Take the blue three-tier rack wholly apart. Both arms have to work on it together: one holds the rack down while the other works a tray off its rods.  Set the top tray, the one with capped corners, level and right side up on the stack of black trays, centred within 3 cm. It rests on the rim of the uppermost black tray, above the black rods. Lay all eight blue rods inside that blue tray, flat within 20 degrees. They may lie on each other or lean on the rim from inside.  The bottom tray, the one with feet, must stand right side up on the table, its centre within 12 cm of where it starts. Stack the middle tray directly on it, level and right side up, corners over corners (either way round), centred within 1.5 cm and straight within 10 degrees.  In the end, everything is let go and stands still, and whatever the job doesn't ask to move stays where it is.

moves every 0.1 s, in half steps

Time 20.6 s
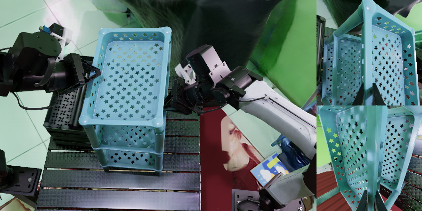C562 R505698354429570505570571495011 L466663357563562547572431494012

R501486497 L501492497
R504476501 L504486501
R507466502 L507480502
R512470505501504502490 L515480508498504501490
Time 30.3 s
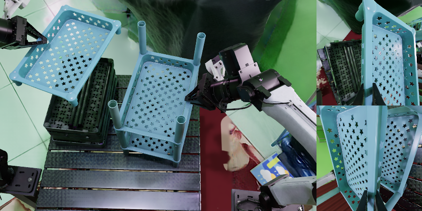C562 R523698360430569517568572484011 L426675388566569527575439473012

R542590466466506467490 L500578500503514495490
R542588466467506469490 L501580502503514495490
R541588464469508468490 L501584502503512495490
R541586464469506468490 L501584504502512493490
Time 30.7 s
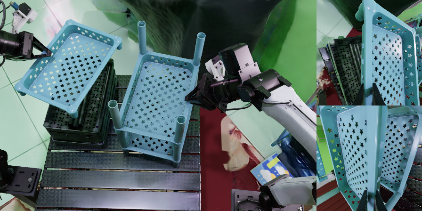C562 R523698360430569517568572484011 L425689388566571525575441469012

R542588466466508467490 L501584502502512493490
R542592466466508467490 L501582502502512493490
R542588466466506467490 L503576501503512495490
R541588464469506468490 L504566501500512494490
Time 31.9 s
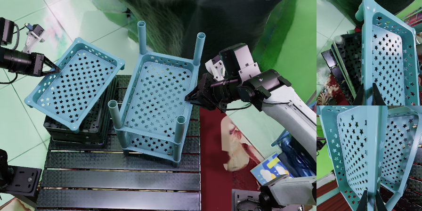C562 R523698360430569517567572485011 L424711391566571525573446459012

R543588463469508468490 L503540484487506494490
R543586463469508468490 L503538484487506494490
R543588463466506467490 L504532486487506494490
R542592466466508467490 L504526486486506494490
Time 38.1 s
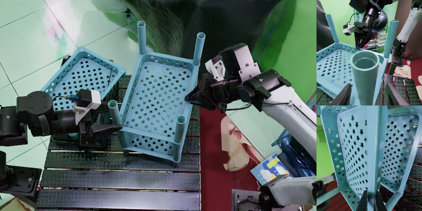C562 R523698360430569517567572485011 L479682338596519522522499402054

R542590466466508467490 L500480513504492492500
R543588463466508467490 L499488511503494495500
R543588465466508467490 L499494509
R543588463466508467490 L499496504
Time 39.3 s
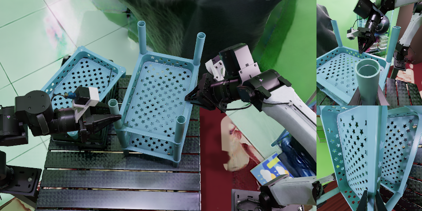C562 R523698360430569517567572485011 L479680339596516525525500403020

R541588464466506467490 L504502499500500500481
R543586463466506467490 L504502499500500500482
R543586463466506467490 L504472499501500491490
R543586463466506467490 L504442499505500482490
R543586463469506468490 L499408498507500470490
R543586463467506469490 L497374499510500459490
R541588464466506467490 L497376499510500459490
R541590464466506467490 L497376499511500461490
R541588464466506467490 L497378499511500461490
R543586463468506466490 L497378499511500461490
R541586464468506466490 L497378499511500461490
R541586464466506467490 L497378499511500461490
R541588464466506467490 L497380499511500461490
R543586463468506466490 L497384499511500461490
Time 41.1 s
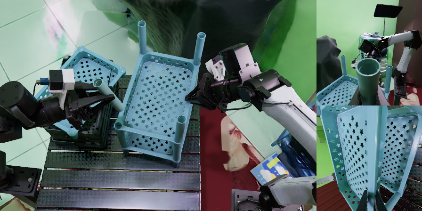C562 R523698360430569517567572485011 L478655339596486525526500403019

R540586462467506469490 L511570501493502523490
R540586462466506467490 L503540497494502514490
R540586462466506467490 L499520498496500508490
R541588464466506467490 L499510498
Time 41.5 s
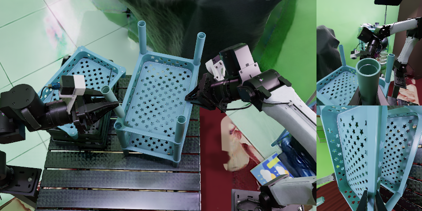C562 R523698360430569517567572485011 L479664340597497526526500403019

R541586464466506467490
R541586464467506469490
R540586462466506467490 L497496499
R540586462466506467490 L497494499
R541586464466506467490 L497494499
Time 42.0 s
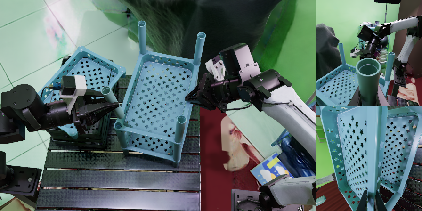C562 R523698360430569517567572485011 L479664340597498526526500403019

R541586464466506467490 L497494499
R541586464469506468490
R541586464467506469490
R541586464466506467490
R541588464466506467490
R541586464466506467490 L492512513492496513490
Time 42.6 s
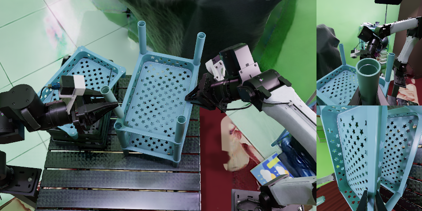C562 R523698360430569517567572485011 L479664340597498526526499403019

R541586464466506467490 L481526527483492524490
R541586464466506467490 L473534540475486533490
R541586464467506469490 L467530548470484537490
R541586464466506467490 L467538546467484542490
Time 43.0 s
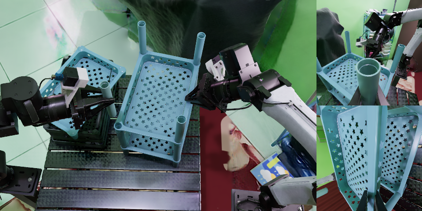C562 R523698360430569517567572485011 L475668345594515532533493406019

R541586464466506467490 L466546544466484544490
R541586464467506469490 L467558540465486547490
R541586464466506467490 L469568539463486550490
R541586464466506467490 L466570538461486550490
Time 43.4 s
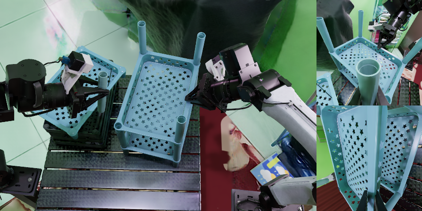C562 R523698360430569517567572485011 L470674353584539537545487411019

R541586464466506467490 L465564534463486548490
R541586464467506469490 L464562532462486546490
R541586464466506467490 L463560529462486544490
R541586464466506467490 L465562528462486544490
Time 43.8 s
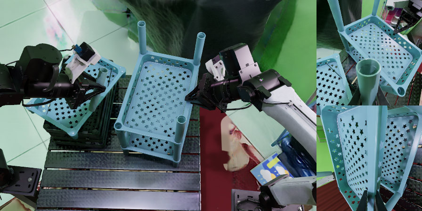C562 R523698360430569517567572485011 L466681358572560536554484418019

R541586464466508467490 L464562526462486544490
R541586464466508467490 L464560524463486543490
R541586464466506467490 L462560525463486543490
R541586464466506467490 L461560523463484543490
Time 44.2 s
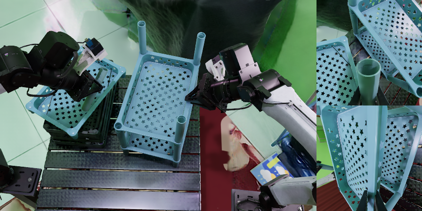C562 R523698360430569517567572485011 L462691365552581528566484426019

R541586464468508466490 L461560523462484544490
R541586464466508467490 L461560521462484544490
R541586464466508467490 L459558522462482546490
R541588464466508467490 L456558520462482546490
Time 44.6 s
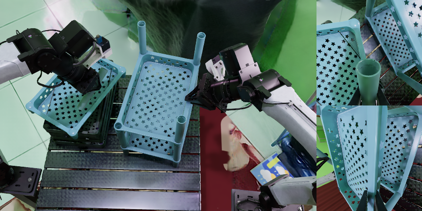C562 R523698360430569517567572485011 L459699370531593518575487435019

R541586464466506467490 L456556518462482546490
R541586464466508467490 L453562517462482546490
R541586464466508467490 L454564513464482545490
R541586464467506469490 L459550505472486536490
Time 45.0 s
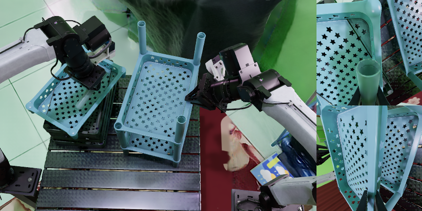C562 R523698360430569517567572485011 L455708374512599504581493442019

R541586464466506467490 L466544498478488528490
R541586464466508467490 L471536495484490522490
R541586464468508466490 L476534497485490519490
R541586464466506467490 L479536500487492517490
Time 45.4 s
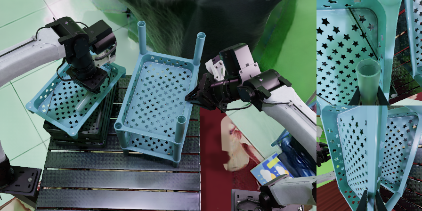C562 R523698360430569517567572485011 L454713374504600499584496445019

R541586464466508467490 L481536500487492517490
R541588464466508467490 L481530500488494516490
R541586464466508467490 L480530498488494516490
R541586464466508467490 L480528498488494516490
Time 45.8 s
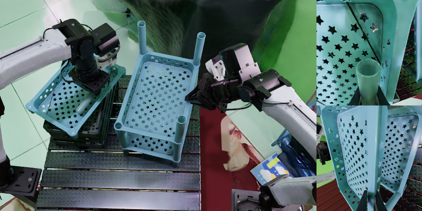C562 R523698360430569517567572485011 L454716374501600497584497447019

R541586464466508467490 L480530498488494514490
R541586464467508469490 L480524498488494514490
R541586464466508467490 L480518498489494512490
R541588464466508467490 L480514496491496511490
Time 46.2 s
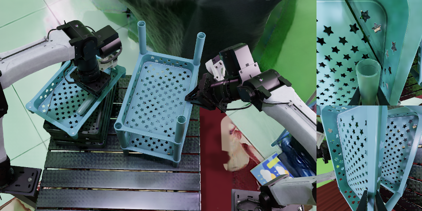C562 R523698360430569517567572485011 L454719374499600495585498448019

R541588464466508467490 L480510498491496511490
R541586464466508467490 L480510498493496511490
R541586464466508467490 L480510496493496511490
R541588464466508467490 L484508497492496509490
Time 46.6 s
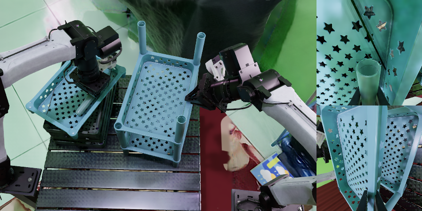C562 R523698360430569517567572485011 L452720374497600493586499449019

R541586464466508467490 L489504497496498506490
R541586464466508467490 L496500499
R541586464466508467490 L497498499
R541586464466508467490
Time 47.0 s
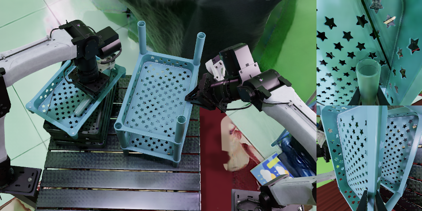C562 R523698360430569517567572485011 L451720374494599491586500449019

R541586464466508467490
R541586464466508467490 L502496499500500500514
R541586464466508467490 L502494499500500500511
R541586464466508467490 L503454503514500491509
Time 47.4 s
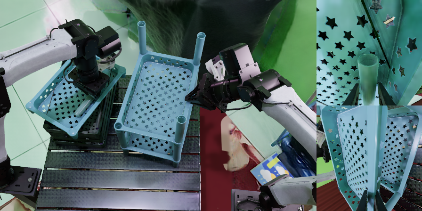C562 R523698360430569517567572485011 L451720374494599491586500449030

R541586464466508467490 L506414504526500483500
R541586464466508467490 L516402510536504474500
R541586464466508467490 L528396516542508466500
R541586464466508467490 L542418520545510463504
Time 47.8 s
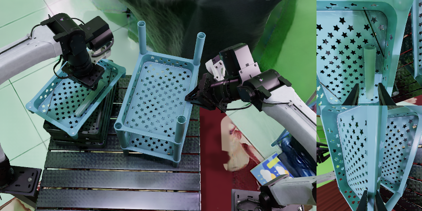C562 R523698360430569517567572485011 L452707376505600506586499449031

R541586464467508469490 L552442525543512463500
R541586464466508467490 L558460530543514465506
R541586464466508467490 L561460533543516463500
R541588464466508467490 L564452536547516462505
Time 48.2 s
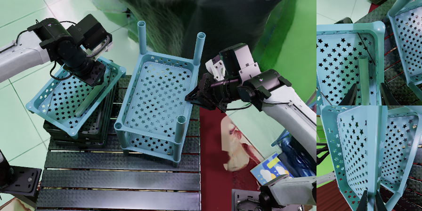C562 R523698360430569517567572485011 L457703378517597520584496446037

R541586464466508467490 L567442537548516459500
R541586464466508467490 L567436537549518457505
R541588464466508467490 L567434537551518456500
R541586464466506467490 L568432535551518456505
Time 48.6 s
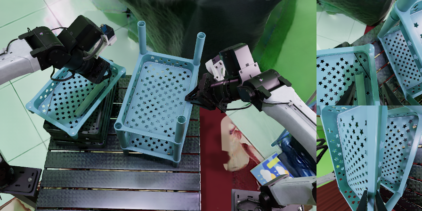C562 R523698360430569517567572485011 L463699382533588535580494441042

R541586464466506467490 L570426534552518454500
R541586464466508467490 L572422534554518453505
R541586464466508467490 L570416534554518453500
R541586464468508466490 L569410532556518453505
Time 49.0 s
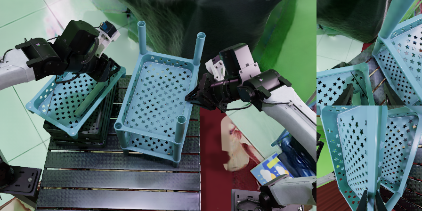C562 R523698360430569517567572485011 L470695387549572549575493434049

R541586464466508467490 L569404532556518451500
R541586464466508467490 L568402529556518451505
R541588464466508467490 L567396525558518450500
R541586464466508467490 L572398527555518449500
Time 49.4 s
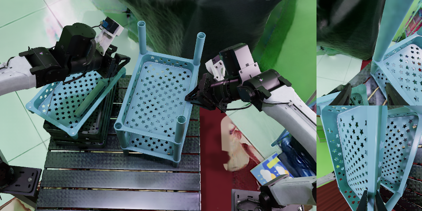C562 R523698360430569517567572485011 L477690393562553558571495429054

R541586464466508467490 L572404529554518451500
R541588464466508467490 L562416522544516459500
R541586464466508467490 L557442520536514468500
R541586464466508467490 L549460516528512476500
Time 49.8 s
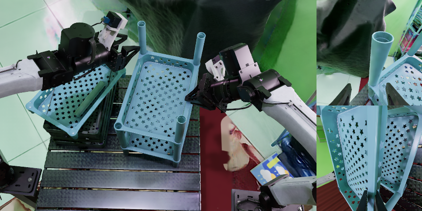C562 R523698360430569517567572485011 L485683397571534562567497426054

R541586464466508467490 L546466513525510479500
R541586464466508467490 L539470511523510480500
R541586464466508467490 L534464508521510481500
R541586464466508467490 L531460505521510481500
